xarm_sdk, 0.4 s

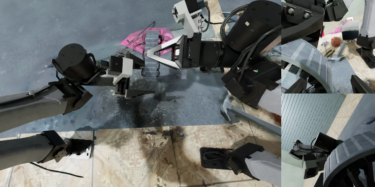R 240 -7 291, 0 100 -2, 47 -2 -88, 17. L 207 -7 224, -1 -100 -1, -98 1 -22, 67. Camera 52 1 539, 33 5 -94, 6 -100 -3
right.set_servo_cartesian([239.6, -7.2, 290.8, -91.1, -28.3, 0.3])
right.set_gripper_position(153)
left.set_servo_cartesian([207.2, -6.8, 223.5, -92.2, -77.2, -178.5])
left.set_gripper_position(616)

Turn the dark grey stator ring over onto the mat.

right.set_servo_cartesian([239.5, -7.2, 290.7, -91.1, -28.3, 0.4])
right.set_gripper_position(0)
left.set_servo_cartesian([209.6, -9.0, 229.6, -88.2, -76.2, -182.4])
left.set_gripper_position(615)
